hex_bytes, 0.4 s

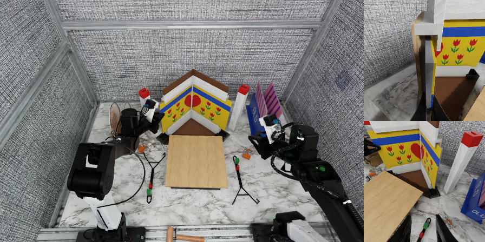R 272 608 441, -47 42 78, 86 1 51, 34. L -96 680 617, 65 20 74, 75 0 -66, 6. Camera 873, 0 76 65, 100 0 0

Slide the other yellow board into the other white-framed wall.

8DF8C48ED8F982F73C63B8047F380480A7EC7EFAE5
